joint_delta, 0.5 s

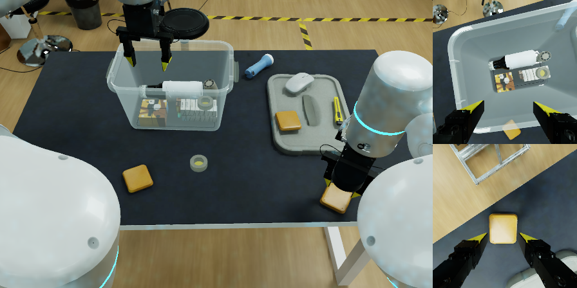R joints -124 75 -41 124 -82 57 -24, 539 -285 48, 0 0 -100, 55 83 0, 54. L joints 105 58 -2 88 77 2 -106, 819 195 212, 1 1 -100, -24 -97 -1, 81. Camera 53 44 795, 65 -2 -76, -2 -100 1

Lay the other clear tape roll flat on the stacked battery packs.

R500500500500500500500499 L502519492597511505589501
